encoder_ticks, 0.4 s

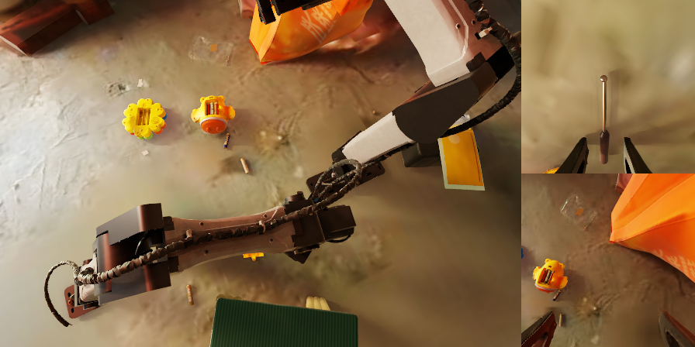R joints 16 79 100 -83 8 14, 284 -255 304, 47 -1 -88, 0 -100 1, 93. L joints -101 127 97 -61 0 -42, -84 -99 13, 0 2 -100, -86 -51 -1, 34. Camera -122 -20 701, 30 -13 -94, -42 -91 -1
2228,2945,3181,1100,2139,2204,93,896,3491,3149,1358,2049,1570,34

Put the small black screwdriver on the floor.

2228,2945,3181,1100,2139,2204,93,897,3489,3138,1371,2049,1570,0
